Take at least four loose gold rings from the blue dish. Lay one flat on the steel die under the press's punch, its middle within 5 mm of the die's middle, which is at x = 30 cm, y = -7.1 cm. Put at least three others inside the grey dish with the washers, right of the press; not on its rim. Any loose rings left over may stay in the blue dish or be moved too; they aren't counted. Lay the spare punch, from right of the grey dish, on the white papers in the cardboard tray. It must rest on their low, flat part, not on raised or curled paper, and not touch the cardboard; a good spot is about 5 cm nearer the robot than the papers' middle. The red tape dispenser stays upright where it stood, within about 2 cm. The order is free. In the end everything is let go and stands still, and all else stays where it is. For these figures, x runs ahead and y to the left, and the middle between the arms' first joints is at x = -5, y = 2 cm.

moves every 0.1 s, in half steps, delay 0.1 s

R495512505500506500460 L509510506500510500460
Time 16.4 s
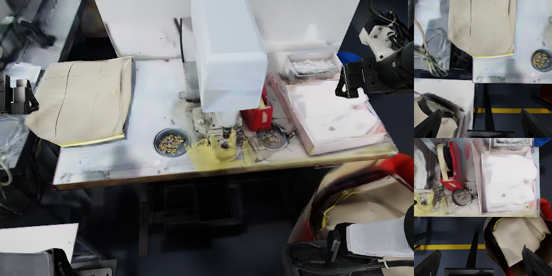C554 R578600355496589546599498512092 L403600340494588547599501510092

R492524511500510500460 L520522512500520500460
R486542520500520502460 L535540520500538500460
R482548523500528502471 L551548525500552498473
R477562527500538502483 L564552527503564496485
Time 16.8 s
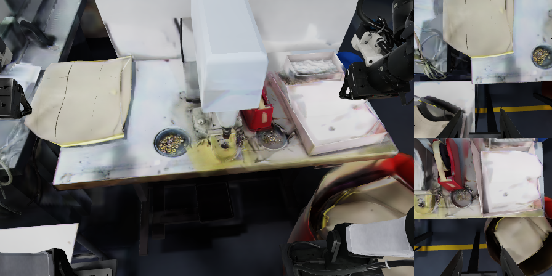C554 R577606358498590544600498508034 L404605342498589546600502502036

R477570531500546500500 L572554530503570496500
R478580533500554500500 L576558531503574496500
R482584535498558502500 L578562533503576494500
R483592538496558501500 L576566533501576494500
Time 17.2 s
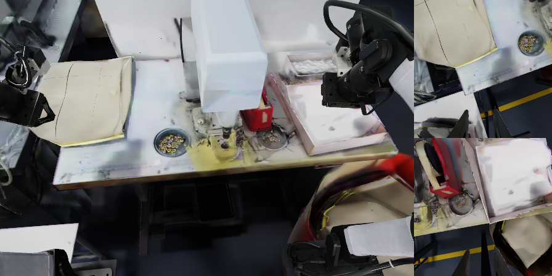C554 R571619364505590543600499491025 L413614347513589544595501470028

R481594539498558502500 L576564531503576494500
R482592535500556500500 L578562531503576494500
R484592532500552500500 L578562529503576494500
R489592527500548498500 L576562529503576492500
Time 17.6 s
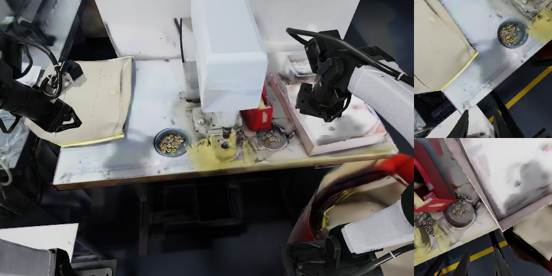C554 R566636370514592537594499467025 L423625353529589534579498439028

R492594525500542498500 L575562527505576493500
R495584517502534498500 L574562529505576493500
R498572514502528498500 L576560529506576491500
R498550510502522498500 L576554533508576491500
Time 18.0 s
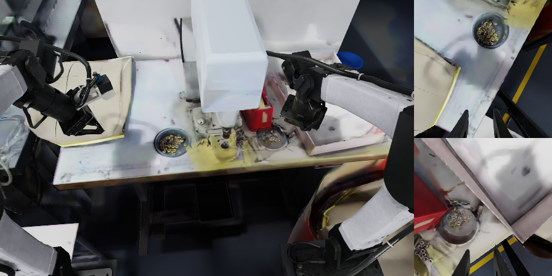C554 R564652374520592532587498450025 L432638357540590519552494415027

R498538510503516496500 L574544541512576490500
R499520506503512496500 L574538543514576490500
R499510504503508496500 L572542541512574488500
R501502504505504497500 L569542538512572488500
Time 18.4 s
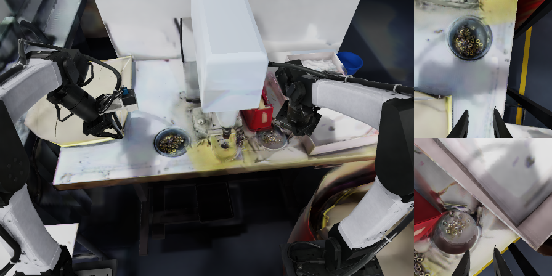C554 R564658374523593530582498443025 L443651363546589499513492401027

R501502504 L565540537512568488500
R501500504 L557530532512558488500
R501498504 L550522527510548490500
R499498504 L535506518510532490500
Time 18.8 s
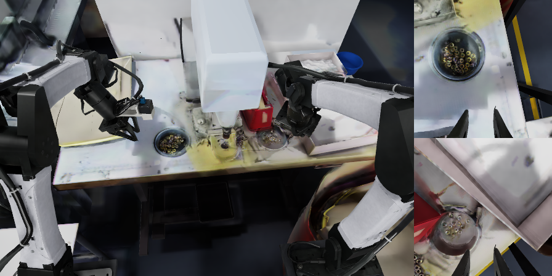C554 R564658375523592531582498443025 L450658367546588486486492401027

L524496514510518491500
L516490511508510491500
L516490511505506493500
L516490511503504492500
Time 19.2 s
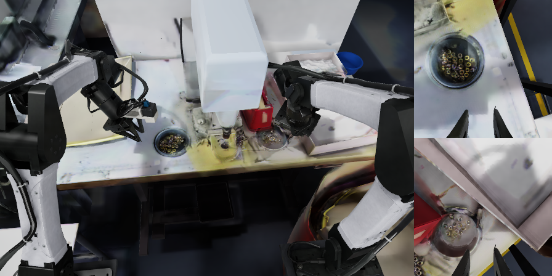C554 R564658375524592532582498443025 L452659368546587484477495403027

L517492509503504492500
L515494505501502494500
L512498502
L508498501
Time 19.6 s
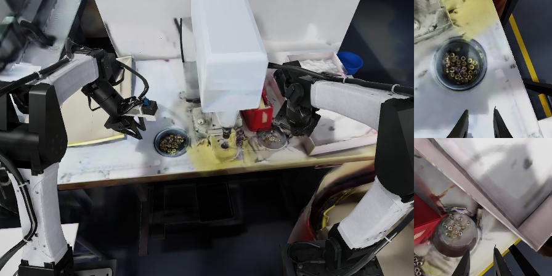C554 R564658375525592532582498443025 L453658369547587485476497403027

hold
hold
hold
hold
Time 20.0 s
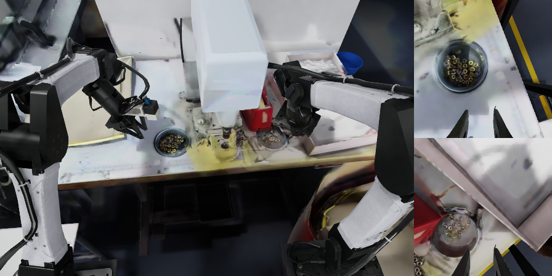C554 R564658375525592532582498443025 L454658369548586485475497403027

R500506502500504500500 L504504501500490500490
R499510504500508500500 L510508504500482498490
R499520508500514500500 L518512501500464498495
R496522511502520498500 L523512494497450495500
R495530515504524499500 L528498491497436495500
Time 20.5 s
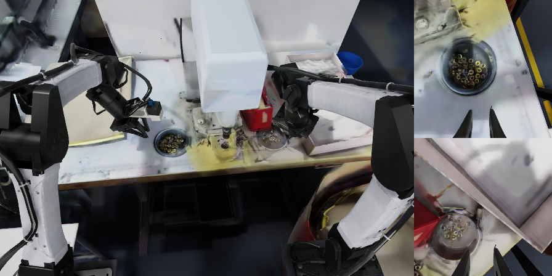C554 R564661375526592530580497440025 L456663372550586492484500401018

R496532522506528499500 L530486493497428493500
R499532520506522499500 L530488493495424493500
R499530518508516499500 L528496491491422492500
R500520514508510499500 L522506492489420494500
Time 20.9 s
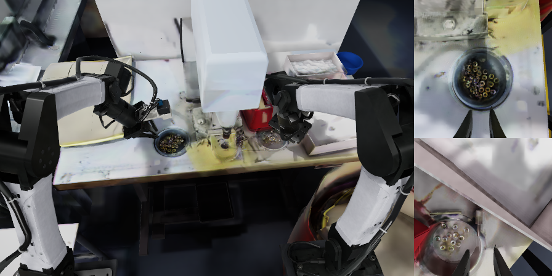C554 R563668377530592527573497431025 L463665374554584512514505401018

R503520505502506498500 L517508493489418496500
R505516497 L513508496490416496500
R504508499 L510508500492416497500
R504502499 L506510503494416497500
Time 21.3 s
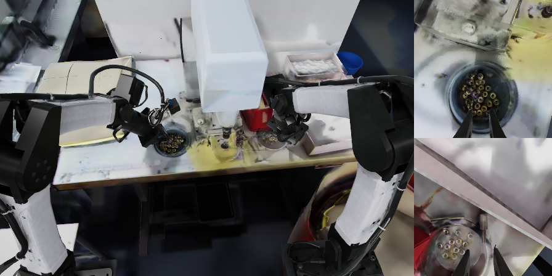C554 R563671378530591528571498429025 L470668374550582529547503412018

L501514504496418499500
L501526506496426501500
L499538508493434503500
L493552507491452507500
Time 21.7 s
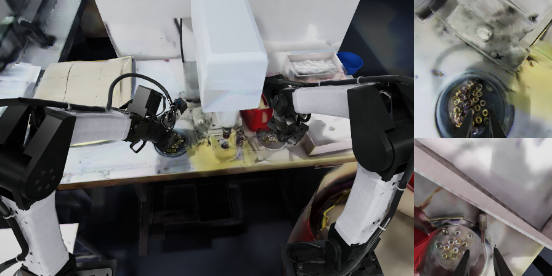C554 R563671378531591528571498429025 L476671375540581542572500431018

L486568502486468510500
L481544505492480509500
L485510514501486506500
L489492514506488503500
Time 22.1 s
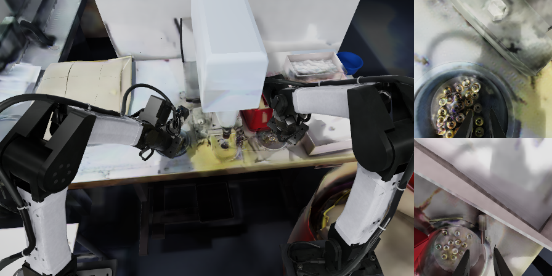C554 R563671378531591528570498429025 L476680373532586540581498441018

L490492512506490503500
L490494510506492503500
L490494510505492505500
L490496509506494503500
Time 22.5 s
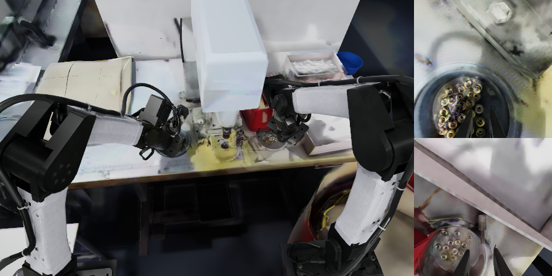C554 R563671378531591528570498429025 L475680374531586542582498443018

L495496507504496503500
L495496503
hold
hold
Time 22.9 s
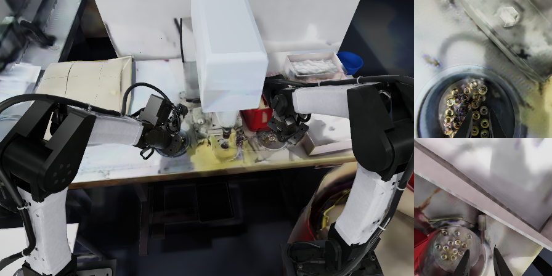C554 R563671378531591528570498429025 L475680375529585544583500444018

hold
hold
R509504510 L502500498500500500483
R515508517 L506502499500502500483
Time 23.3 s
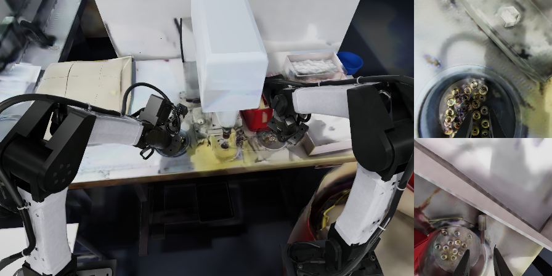C554 R563671378531591528570498429025 L475680375529585544583501444011

R514506515 L506502499
R515504517 L506504499
R513502520 L504506501
R513504520 L504508501
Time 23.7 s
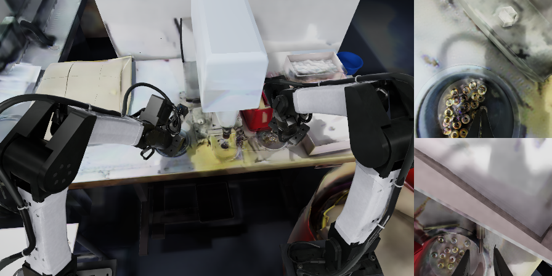C554 R565673379532591528570498428025 L475680375529585544583501444000

R509506518 L504510501498502500500
R505506517 L504514501
R502504514 L504514501
R500506510 L504516501496500501500
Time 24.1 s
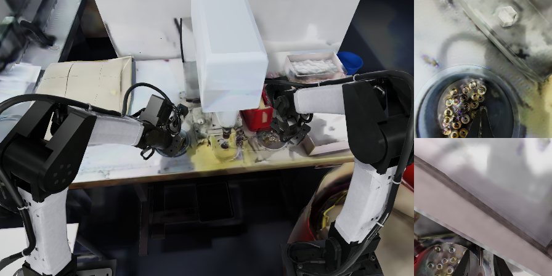C554 R567675380532591528570497428025 L475680375529585543583501444000

R501508508 L504518501
R501506506 L504516503
R502504502 L504512501
R502504500 L506510503
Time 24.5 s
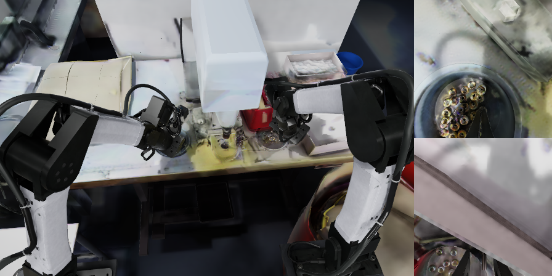C554 R566676381532590529570498428025 L475681375528586542583500444000

R502504500 L506508503
R502506500 L504508503
R502506500 L504508503
R502504500 L504508501
R502504500 L502508498
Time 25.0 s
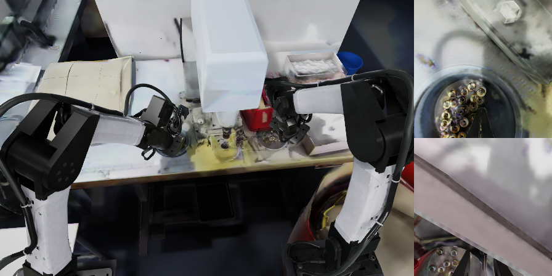C554 R566676382532590529570498429025 L475681375528586543583500444000

R502504500 L500508498
R502504500 L500508498
R502504500 L499506496
R502504500 L499506496
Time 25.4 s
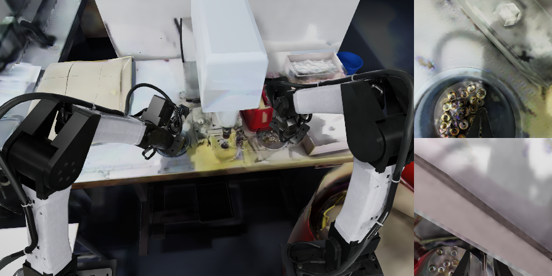C554 R566676382532590529571498429025 L476681376528586543583500444000

R502504500 L499508496
R502504500 L499506496
R502504500 L497506495
R502504500 L497506495
R502504500 L497506495
R502504500 L497506495
R502504500 L497506495
R502504500 L497506495
R502504500 L497506495
R502504500 L497506495
R502504500 L499506496
R502504500 L499506496
R502504500 L499506496
R502504500500500502495 L507506495500502502507
R502504500500500502495 L515506494500504500500
R504504499498500502494 L519504493500506500500
R505502497498500502494 L520504491498506500500
R505502497498500500494 L517498493
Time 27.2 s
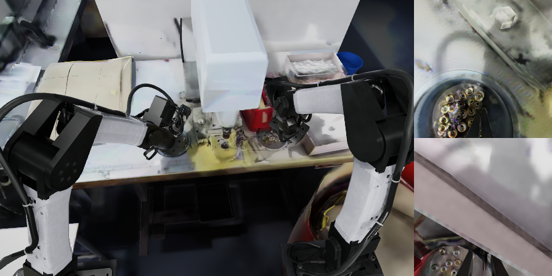C554 R566676382530590530571500429017 L477681376528585544583501444000

R507500495498502500494 L515494494
R509500493498502500495 L513486496500504498500
R509500493498502498495 L514478500503504496500
R509502493496502497495 L512472500505504495500
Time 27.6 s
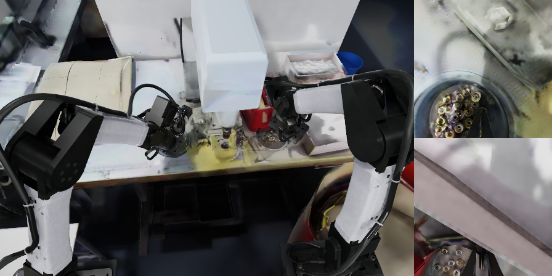C554 R565676383529591530571501430011 L477681375528586543582502443000

R510502491496502497495 L512466500505504495500
R509502493496502497495 L512464500505504495500
R509502493498502498507 L511460498505504495500
R509502493 L509454495505504495500
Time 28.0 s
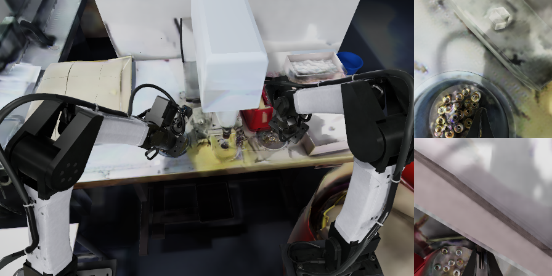C554 R565676383529591531571501430010 L478681375528586543582502443000

R510502491 L507450493507504495500
R510502491 L507444493507504493500
R510502491 L507444497507504493500
R510502491 L510440504510504491500
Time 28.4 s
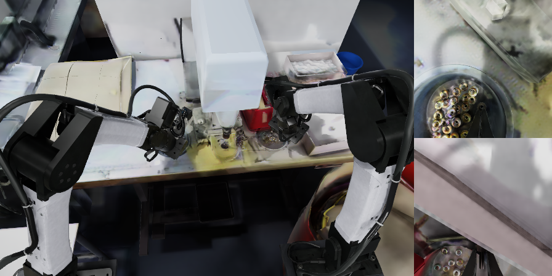C554 R565676383529591531571501430010 L477682373527587541582501443000

R510502491 L511442508512504492500
R510502491 L511442508512502492500
R510502491 L511442508512502492500
R510502491 L511442508512502492500
R510502491 L512448510512502492500
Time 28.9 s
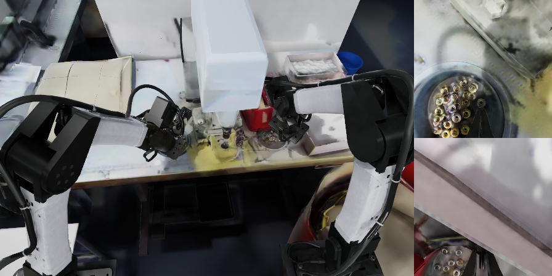C554 R565676383529591530571501430010 L477680373528587542582501443000

R510502491 L509462508507502495500
R510502491 L503482505
R509502493 L502494502
R510502491 L503494505
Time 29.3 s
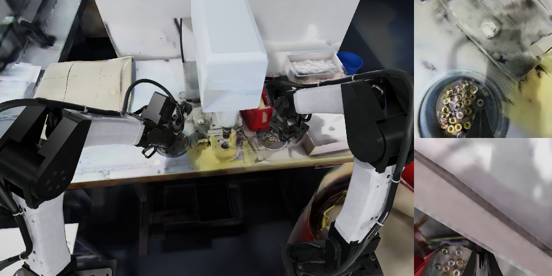C554 R565676383529591530571501430010 L478675373530584544582501442000

R510502491 L501494504
R510502491 L501494506
R509502493 L501494506
R510502491 L501494506
R510502491 L503494507
R510502491 L503494507
R509502493 L503494507
R509502493 L503496505
R510502491 L501496504
R510502491
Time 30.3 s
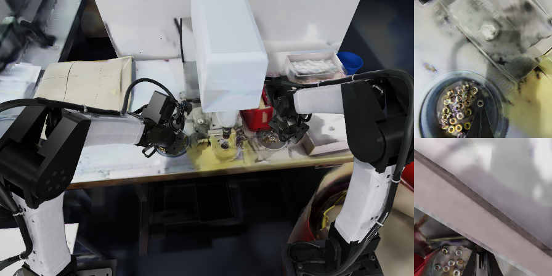C554 R565676383529591530571501430010 L478675374531584544581501442000

R510502491
R509502493
R510502491
R502482490 L496502499498498502515
R496462489 L496502501495496503515
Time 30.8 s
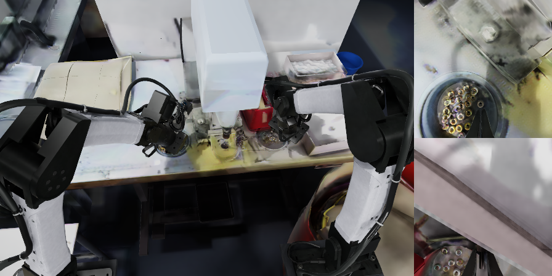C554 R565676383529591530571501430010 L478674374531584544581501442003

R493422495498504498500 L493502503493492505509
R488382502504506499500 L491502507491488507500
R491340529518512503500 L487508506484484509500
R500310549528516505500 L483514507482482511500
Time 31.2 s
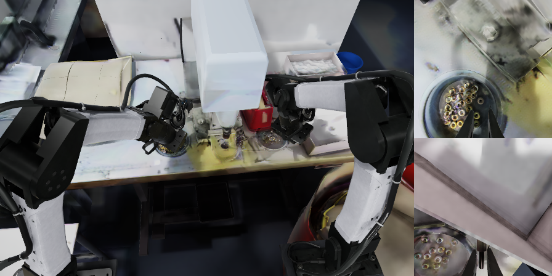C554 R567668377533593517569489429010 L478672374527587540583500443015

R545344556528530503500 L484526509480480513500
R590392558526542502500 L483542505477480514500
R627440552518552499500 L488558502477484514500
R634468547512552498500 L494564499480488513500
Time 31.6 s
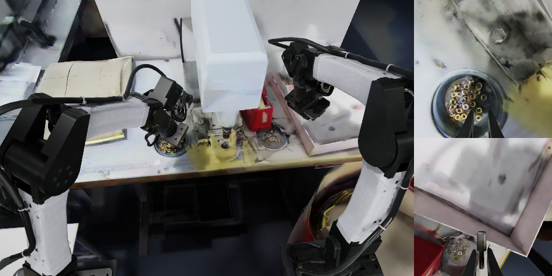C554 R577652383534592519558495418010 L477671375521591534586499448015

R622500545509548497500 L496562497484492511500
R615514542509544497500 L499558494486494510500
R578536533509532495500 L497548493490496509500
R548552528509522495500 L497540493493496507500
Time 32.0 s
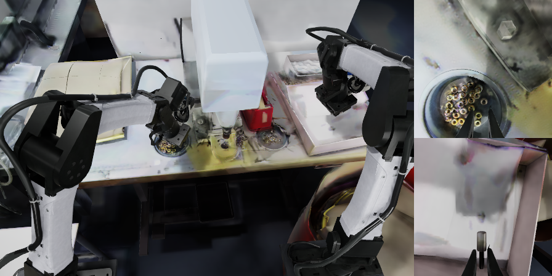C554 R601657388539592508532495405010 L478675376518594529587499450015

R516564523509510495500 L493538493493496507500
R501576506505506497500 L493536495493496507500
R497564495 L493536493493496507500
R496544497 L493538493493496507500
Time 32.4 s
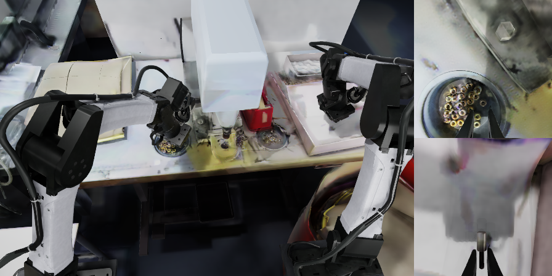C554 R603668391540591510529498404010 L478675376518594529587499450015

R497522504 L491534490493496507500
R497512506 L495520493495498503500
R497506504 L496506497
R496506501
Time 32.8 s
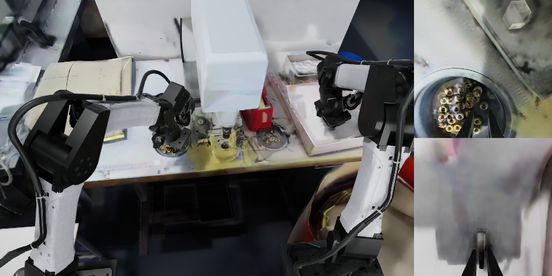C554 R603673391540591510528498404010 L477680375515595527587500451015

R494506499
R494504499
R494506499
R494504499
R494504499
R494504499
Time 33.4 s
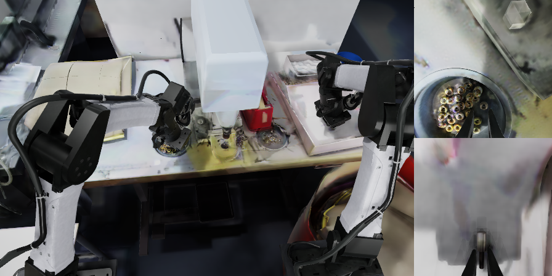C554 R603673391541591510527498404011 L477680375515595527587500451015

R494504499500500500524 L500504498
R496504499498500500524 L501506496
R498484502500500500513 L501508496
R499460506 L503510494498500502500
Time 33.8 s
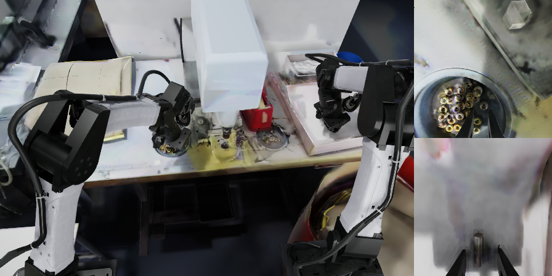C554 R603675390541591509527497404033 L477679375515595527587500451015

R499434508 L501514494
R500408514506498499500 L501516494
R501382529514498498500 L501514494
R500362535518498499500 L501514494498500502500
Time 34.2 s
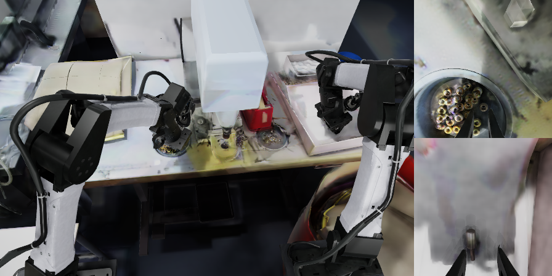C554 R603672387540592502527491404033 L477680375515595526587500451015

R501364533521498497500 L501512494
R502362523523492498500 L501514494
R501364506518486499500 L503514496497502504500
R502372502516484499500 L503514496
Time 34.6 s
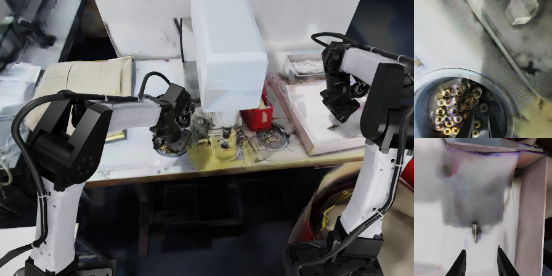C554 R603659388540591503527491404033 L477681374514596526587500451015

R502374490518470499500 L503512496
R502386478516462501500 L502504498
R504404466510464502500 L502504500
R504422466508464503500 L504504501
